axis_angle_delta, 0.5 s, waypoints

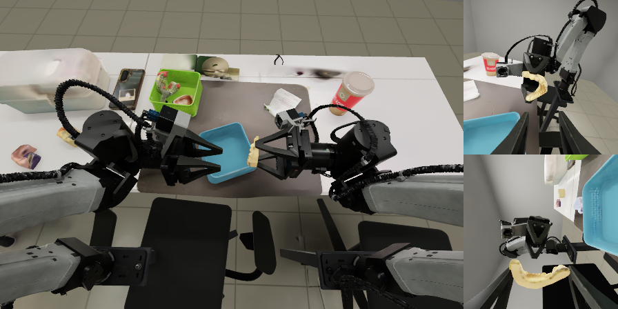R 226 -47 172, 4 100 0, -6 0 -100, 72. L 206 40 186, -5 -100 -1, -97 4 26, 39. Camera 59 8 546, 40 0 -92, 2 -100 1

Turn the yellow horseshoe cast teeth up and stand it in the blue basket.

right position: 0.1 0.0 0.3; rotation: 0.17 -0.50 -0.85 0.6; gripper: 6.7
left position: 0.1 0.0 0.1; rotation: -0.43 -0.90 0.00 0.2; gripper: 3.8
